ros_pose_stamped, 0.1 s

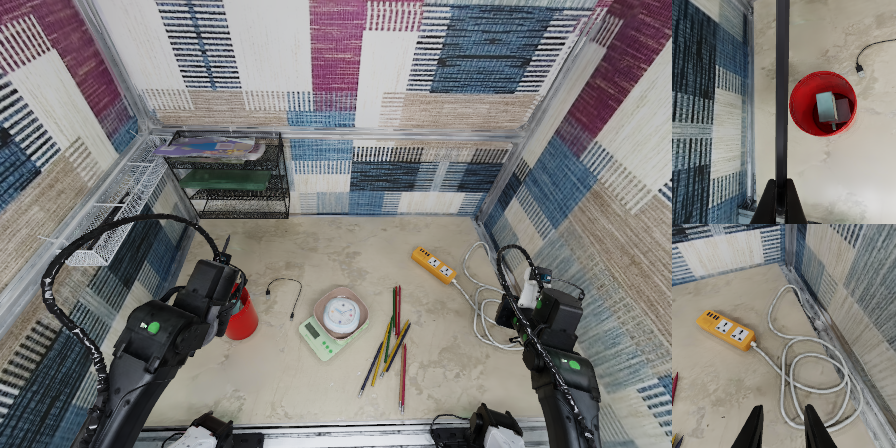R 257 -394 236, 79 -29 -55, -34 -94 0, 29. L 222 312 297, 57 33 -75, -5 -90 -44, 5. Camera -70 57 872, 67 -4 -74, -3 -100 2
right_pose: {position: {x: 0.2568, y: -0.3941, z: 0.2356}, orientation: {x: 0.866, y: -0.154, z: 0.469, w: 0.082}}
right_gripper: {position: 0.0285}
left_pose: {position: {x: 0.2222, y: 0.3117, z: 0.2969}, orientation: {x: -0.930, y: 0.093, z: -0.288, w: 0.207}}
left_gripper: {position: 0.0052}

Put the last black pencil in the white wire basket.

right_pose: {position: {x: 0.2568, y: -0.3940, z: 0.2354}, orientation: {x: 0.866, y: -0.153, z: 0.469, w: 0.082}}
right_gripper: {position: 0.0292}
left_pose: {position: {x: 0.2191, y: 0.3618, z: 0.3629}, orientation: {x: -0.902, y: 0.107, z: -0.295, w: 0.296}}
left_gripper: {position: 0.0000}
